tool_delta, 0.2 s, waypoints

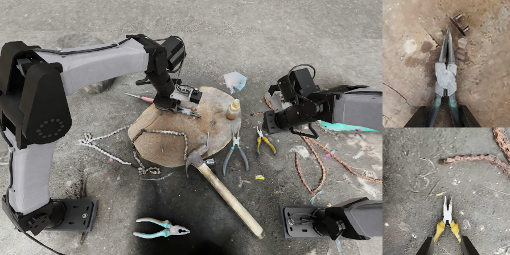R 264 541 243, -6 97 23, 99 3 12, 31. L -57 541 321, 25 96 -8, -32 0 -95, 39. Camera 808, 0 92 40, 100 0 0

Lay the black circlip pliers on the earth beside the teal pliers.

R500500500500500500501 L509501464508502501461
